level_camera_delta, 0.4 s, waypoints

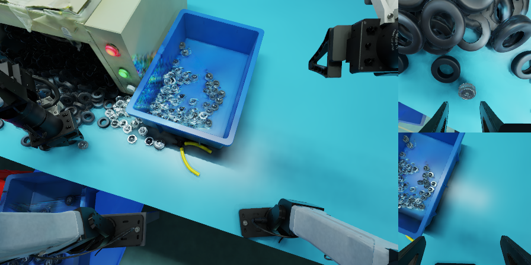R 256 247 229, -4 88 46, 100 2 6, 92. L -351 507 169, 1 100 -2, 89 0 46, 40. Camera 554, 3 93 36, 100 -3 0

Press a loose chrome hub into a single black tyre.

R500500500 L504507497500500500501
